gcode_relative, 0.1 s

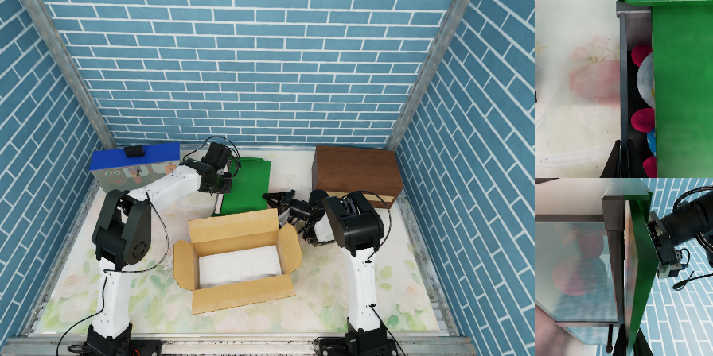R 440 -68 86, 42 91 -1, 0 1 100, 4. L 493 92 81, 52 -4 -85, -8 -100 0, 6. Camera -132 -48 875, 64 -2 -77, -1 -100 2

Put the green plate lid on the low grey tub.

T1 G91 G1 X0.0 Y0.0 Z0.0 A0.1 B-0.1 C0.1 S0.0
T2 G91 G1 X0.0 Y0.0 Z0.0 A0.0 B0.0 C0.0 S0.0
